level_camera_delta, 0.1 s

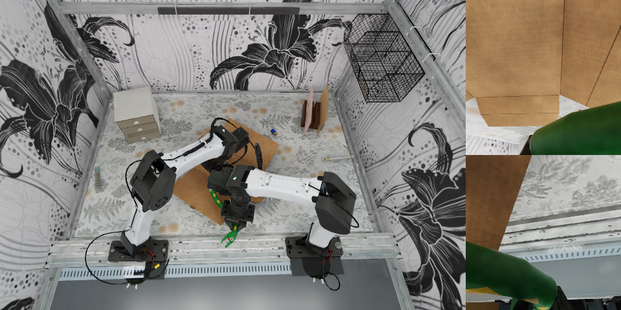R 22 837 203, -8 91 -41, 98 0 -19, 19. L -79 843 453, -34 90 26, -61 0 -80, 19. Camera 936, 1 87 50, 100 -2 0

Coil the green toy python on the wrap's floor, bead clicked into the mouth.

R503501502500500499481 L497499499500495499481
